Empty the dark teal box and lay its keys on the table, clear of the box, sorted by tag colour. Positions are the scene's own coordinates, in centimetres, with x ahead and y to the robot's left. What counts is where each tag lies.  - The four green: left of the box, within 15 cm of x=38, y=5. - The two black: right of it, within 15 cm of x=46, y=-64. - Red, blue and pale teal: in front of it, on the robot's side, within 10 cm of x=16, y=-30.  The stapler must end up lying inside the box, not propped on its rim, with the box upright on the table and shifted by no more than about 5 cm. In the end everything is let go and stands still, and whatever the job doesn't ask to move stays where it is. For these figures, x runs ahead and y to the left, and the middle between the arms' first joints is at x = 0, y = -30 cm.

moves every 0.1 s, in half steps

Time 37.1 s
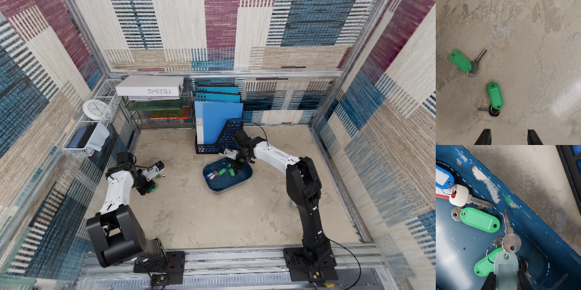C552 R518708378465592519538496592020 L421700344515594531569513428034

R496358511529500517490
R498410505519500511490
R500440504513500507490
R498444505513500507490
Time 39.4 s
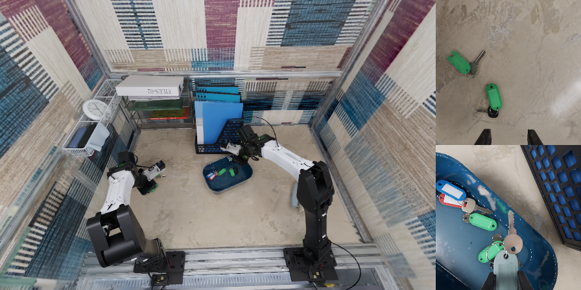C552 R519699375461588526539491591020 L423700345515594530568512428034

R512474404500528527490 L589490531
R512448380505538538490 L617486542506494499500
R504436379510546547490 L630484549508490498500
R504442379509552549490 L632482554508486498500
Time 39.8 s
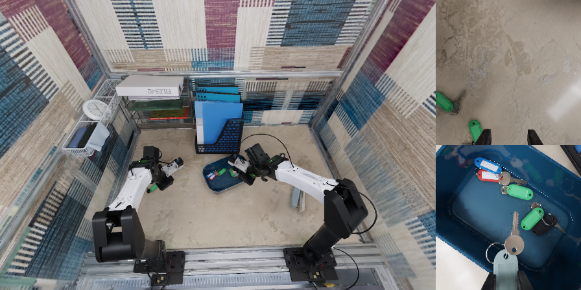C552 R524699355456585529551497586020 L441700349516594529565512425034

R506456378505556551490 L632482562511482499500
R509464384503558550490 L631488569511480499500
R512470386500560549490 L632494571509480500500
R515488396498560537490 L632498571508480498500
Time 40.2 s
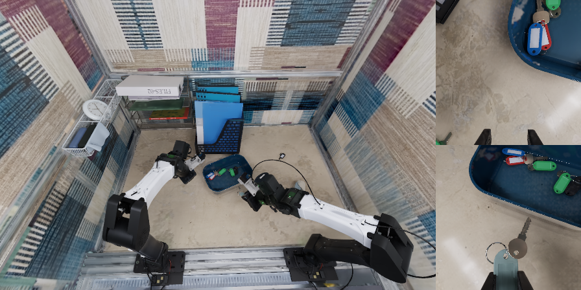C552 R527697326447575540568510572020 L468699358516594531565514425034

R517508404496560527490 L632498571510482497500
R520540428492556506490 L634500567510482497500
R527568446488552490490 L636504566511484499500
R529586477489546474490 L628506563511486499500
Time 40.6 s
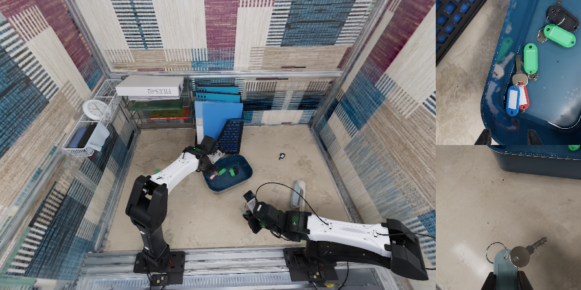C552 R527705310454577544579513560020 L491701367516593534567516427034

R530600489488538463490 L615510556508486498500
R526582503492528466490 L580508543506486499500
R517556507496518473490 L554504531504488500500
R505516511501512488490 L521502516503490501500
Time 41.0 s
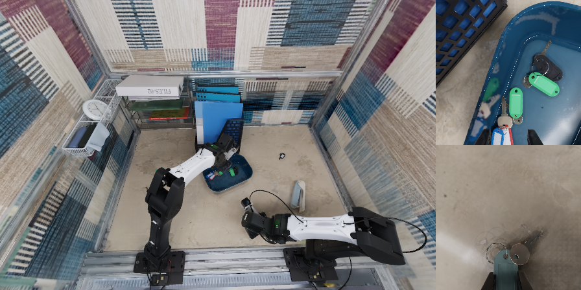C552 R532719308474587543586501551020 L505702373516591537569517430034

R497496513504510498490 L507502510502494504500
R495486512505508502490 L500504504
R496486511505506502490 L500504504
R496486509505506502490 L503504505
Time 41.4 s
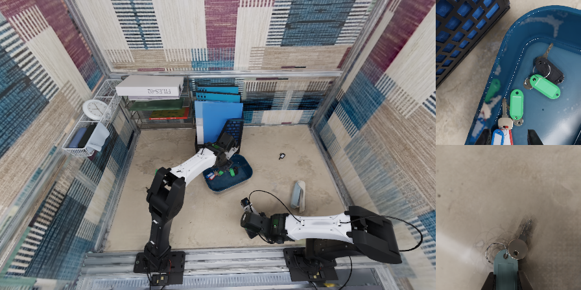C552 R532721308476587543587500549020 L505702373515591538571517431034

R496486509505506502490 L503504505
R496488509503506501490 L502502504
R498494505
hold
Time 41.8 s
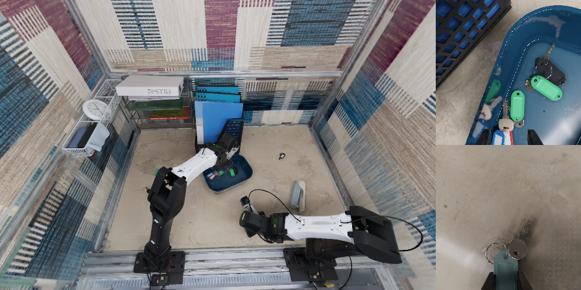C552 R530718310476586545588500547020 L506702374513591538571518432034

R506504499
R504504498
R504504498
hold
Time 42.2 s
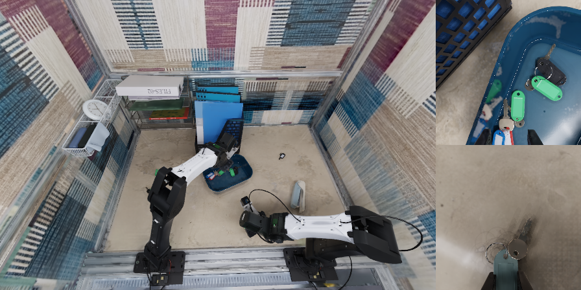C552 R531719310477586545588499547020 L506702374513591539571518432034

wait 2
R500494500500498500516 L510510506501502493500
R500488500500498500516 L521518514502506486500
R500468500503498510514 L515550517497506481500
R496446502508498521500 L505582515491506482500
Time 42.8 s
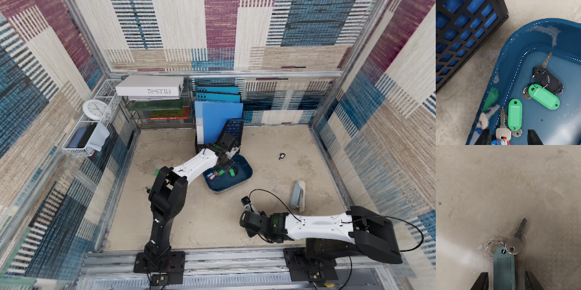C552 R531717310476586545588500547035 L508705375518590539571516431034

R494410501513498538500 L499596507487506488500
R496394500517498547500 L496590509487506493500
R504416498513498538500 L501564506491506496500
R505442497509498527500 L504546504494506496500
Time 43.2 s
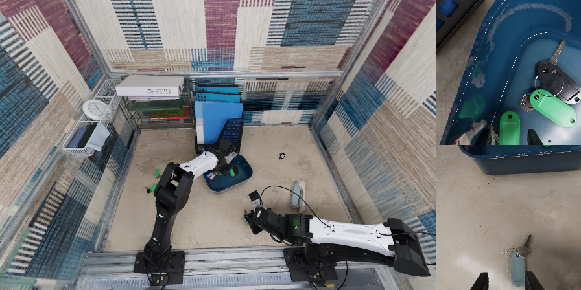C552 R530700311456573552586518547035 L507718376519593532571510430034

R504480496504498512500 L502532504496504497500
R506500495 L500524504
R504506496 L500518504498504496500
R504504496 L500516504
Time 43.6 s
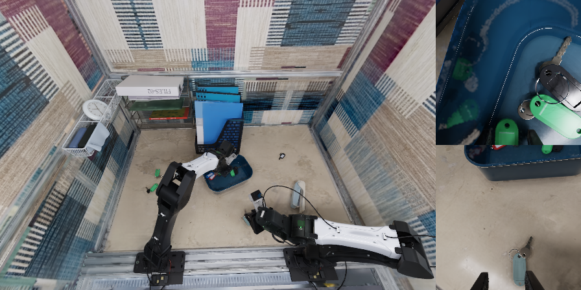C552 R530699310454572553586520547035 L508722376519593531570509430034

R503504496 L499514503
R503502496 L497510504
L497506504
L497504504
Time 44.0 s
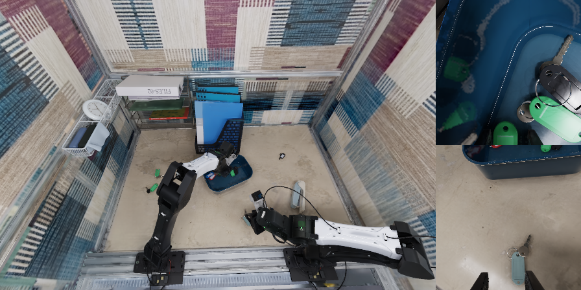C552 R531699310454572553586520547035 L508723376519593530570509429034

L497504504
L496506502
L496506502
L497506499
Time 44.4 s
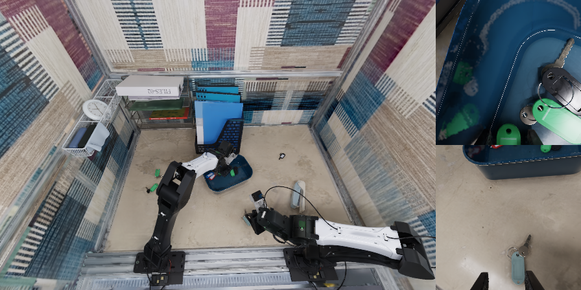C552 R531699310454572553586520547035 L508723377520593531570508429034

L497506495
L497506495
L498504496
L497504495
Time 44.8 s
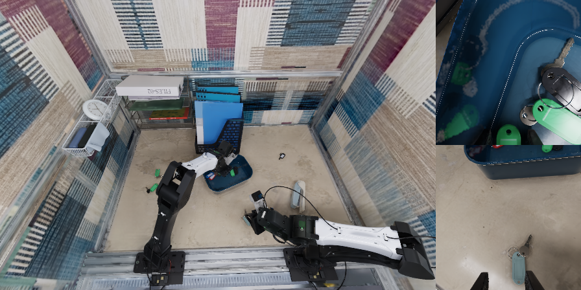C552 R530699310454571553585520548035 L508723376521593530569508428034

L497504495
L497504495
L497504495
L497504495
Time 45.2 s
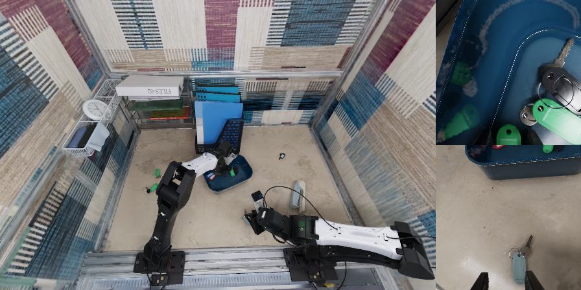C552 R530699310453571553585520548035 L508723376521593530569508428034

L498504496496500502466
L498504496496500502466
L496502497499498503481
L495502498499498503481
L496502500499498503481
L496488497501500502490
L497474499504500500490
L498434496511500495490
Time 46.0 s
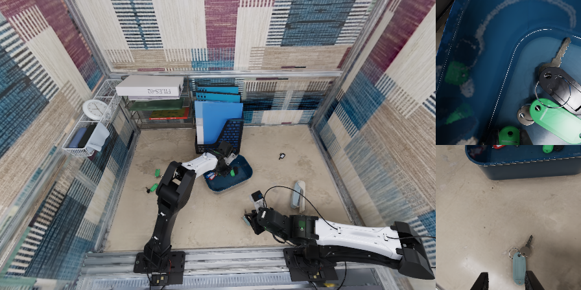C552 R530699310453571553585520548035 L508723376522593530569507428020

L499396494517500489490
L504356494526500485490
L514324506534502479490
L518338513534502479490
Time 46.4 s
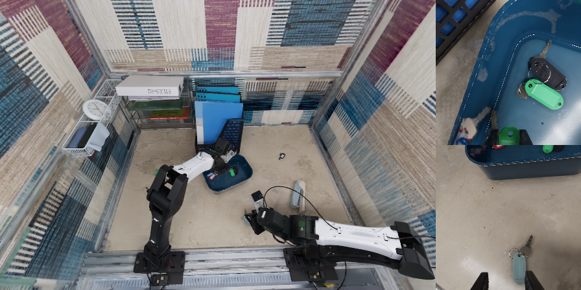C552 R530699310453571553585520548035 L506709374525590536570509429020

L514374511527502482490
L513422507517500489490
L512448505512502492490
L512454505512502492490
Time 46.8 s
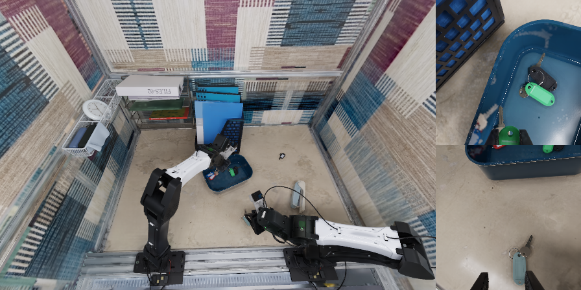C552 R530699310453571553585520548035 L506702374528588540570510429020

L514452506512502492490
L513452509513502491490
L513452509513502491490
L513452509513500491490
L513460509512500492490
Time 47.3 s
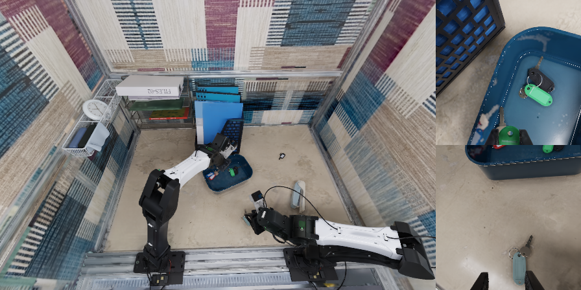C552 R530699310453571553585520548035 L507698374530586542570511429020

L511474508508500494490
L505492506
L503500505
hold
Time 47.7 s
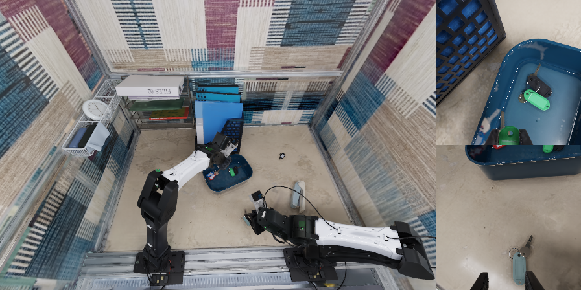C552 R530699310453571553585520548035 L508696375531584544570511429020

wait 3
L486502503
L472502503499498503490
L432502503499494503490
L396502503502492504490
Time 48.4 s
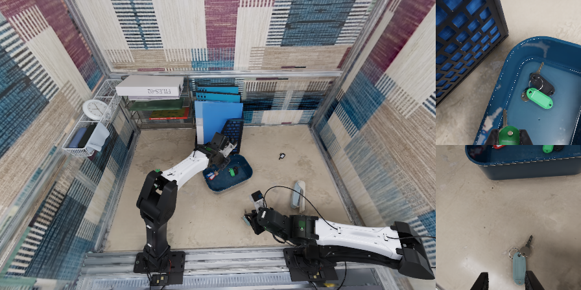C552 R530699310453571553585520548035 L504697375530584545571512431020

R498500514499504498500 L359500504502490504490
R497498530496506497500 L349494506504492503490
R490494570494512496500 L349494506504494503490
R481482606492518497500 L352498503504496503490
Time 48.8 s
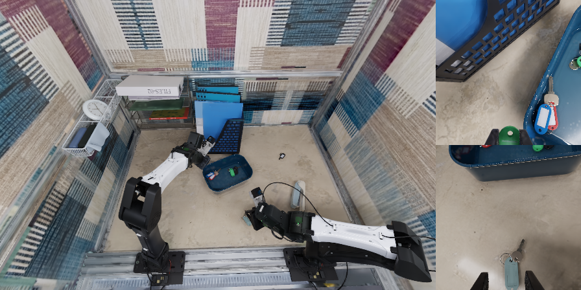C552 R532701316460575553589518542035 L478696377523584549578514439020

R470474636488520499500 L356504498502498504490
R463474650488520499500 L360510497502500504490
R463484657487518500500 L370524496496502502490
R464492657486518498500 L379538496492502502490
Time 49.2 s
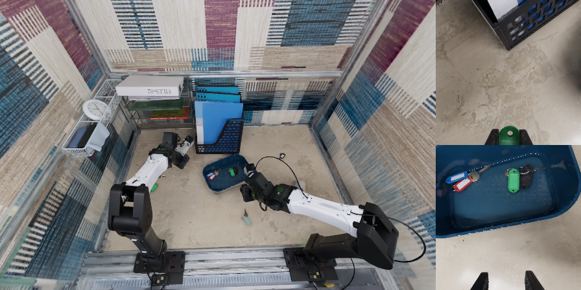C552 R528698342470579554595519526035 L453696379517584551582517445020

R470502654485518496500 L403566493484504499490
R475510651484520495500 L422594488477506498490
R481520637483518493500 L453624486467508496490
R488528624480518492500 L474630484463508494490
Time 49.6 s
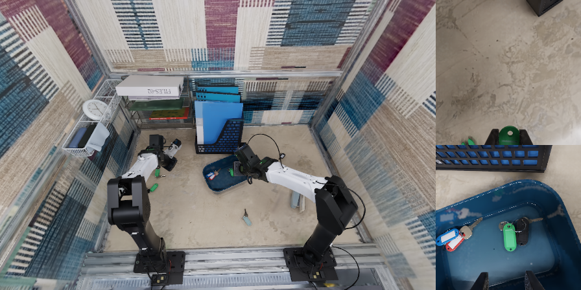C552 R522698368477581553597519513035 L439708379516589543583512445020

R496530587482514491500 L493604486470508493490
R502528557483510493500 L500572491479508493490
R509526518486506494500 L504536494488506495490
R509520504488504495500 L502520495493504495490
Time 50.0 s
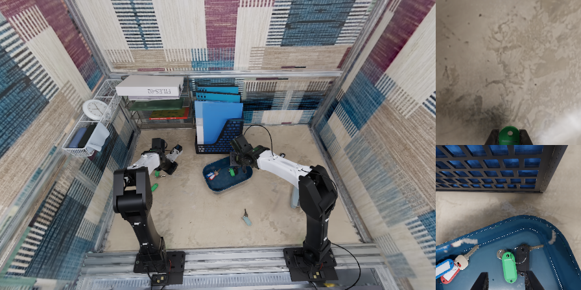C552 R521700378481584551598517509035 L438718378517592535582507443020

R510518497489504496500 L503516492493504495490
R509516500492504497500 L503516492493504495490
R505514502493504499500 L503516492493502495490
R505516502493504499500 L502516490493502495490
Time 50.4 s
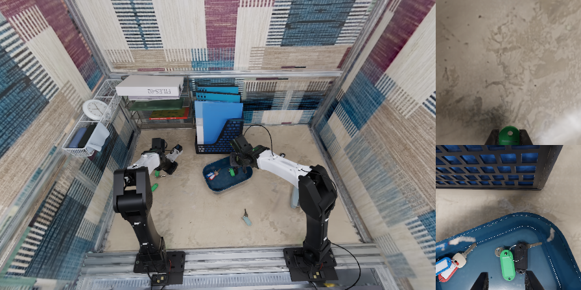C552 R521701378482585550598517508035 L439718378518592535582506442020

R505514502495502498500 L502516490493502495490
R504510500 L500510491494502496490
L501506493
L501502497
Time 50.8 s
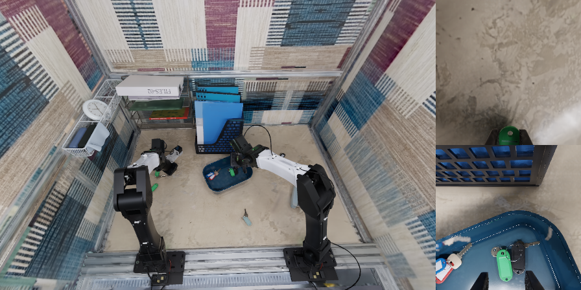C552 R522702378483586548598516507035 L439720377520593532581503442020

L501500497
hold
hold
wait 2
R496506496497502499493 L498494501500500500516
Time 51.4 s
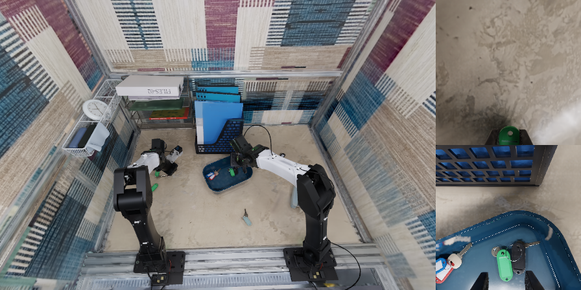C552 R522702378483586548598516507033 L439720377520593532581503442020

R492512488496504496493 L498488501500500500516
R484532472487510487477 L498466501507500501514
R478552457480516479480 L500448500512500501500
R479570454479514475482 L500414500521500503500
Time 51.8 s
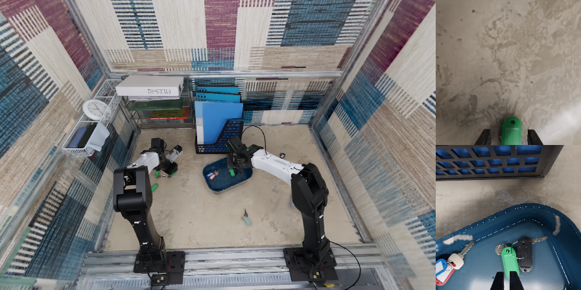C552 R518706376488589544599513502004 L439717377520592533581503442034

R495580458479514475493 L500380500530500503500
R513576473482512478500 L500390500529500504500
R521564487488510481500 L502418495521500503500
R518544496493506486500 L502464490510500502500
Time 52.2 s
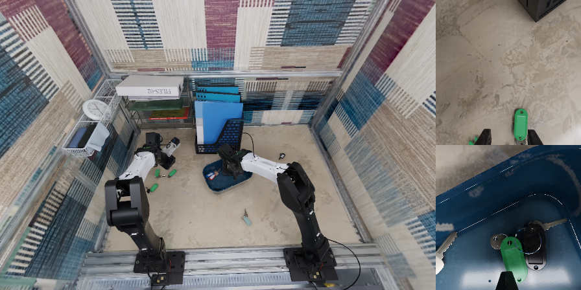C552 R517718371497594534600504498000 L439701379519587546581513443034

R513530498496504488500 L501490488
R511520499498502492500 L501496488
R511518499498502492500 L501494488
R510514497500502491500 L501494488
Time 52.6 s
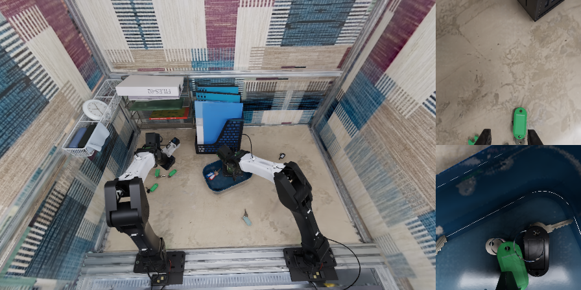C552 R517721371499594533600502497000 L439701379519587546581513443034

R511512499501502493500 L500492491
R507510496501502493500 L499490498
R502510495501502493500 L499494503
R492510493501502493500
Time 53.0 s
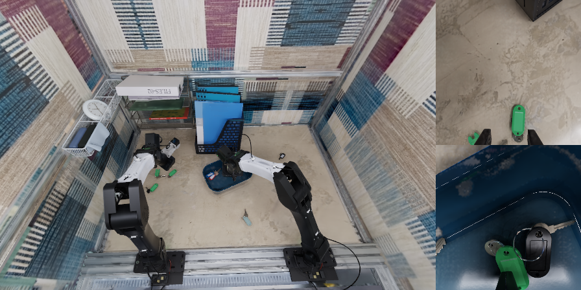C552 R516721371499594533600502497000 L439700378519586547581514443034

R485510492501502493500
R483510488499500494500
R486512485498500492500
R496510488498500492500
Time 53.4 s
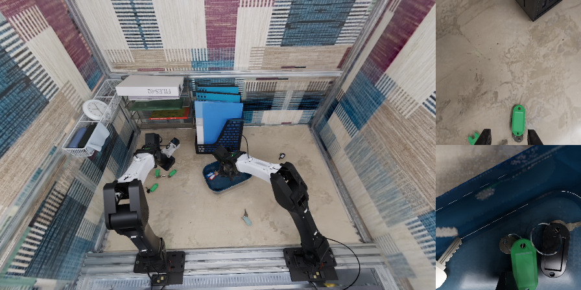C552 R513722371499594534600503497000 L439700378519586547581514443034

R504510489498502492500
R509494491502502495500
R508480494
R517446498511498504514
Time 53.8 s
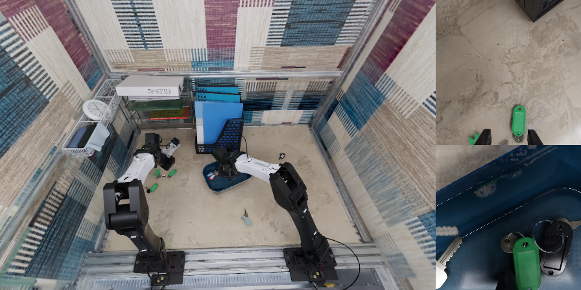C552 R513722371499594533600502496001 L439700378519586547581514443034

R529412504519494511509
R548386516527488522526
R557366534536482531517
R547386541533482530517
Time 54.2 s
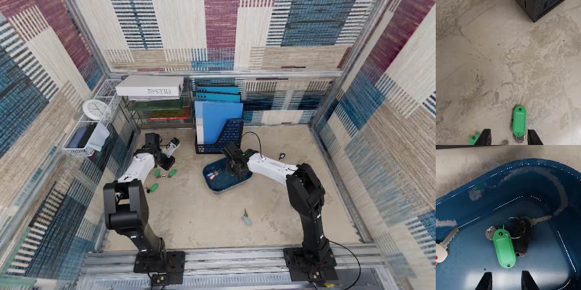C552 R521710372490591541599511499030 L439700378518586547581514443034

R529416535527482522507
R500454518518482513500
R488478499510484506500
R490482494506488504500
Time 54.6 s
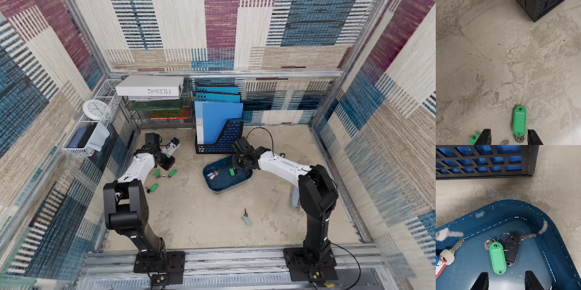C552 R524705376483587546598517504034 L439700378518586547581514443034

R494478496508492503500
R495478498508494503500
R495478498508494503500
R496478497506496504500
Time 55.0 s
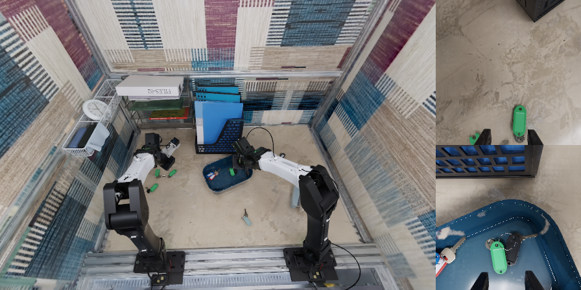C552 R524704376481587547598518507034 L439700378518586547581514443034

R495480498506498504500
R495488498
hold
R501506497
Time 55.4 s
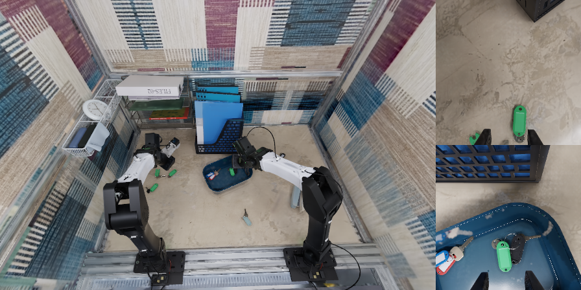C552 R523701376479585549598519508034 L439700378518586547581514443034

R504506498
R503504501
hold
hold
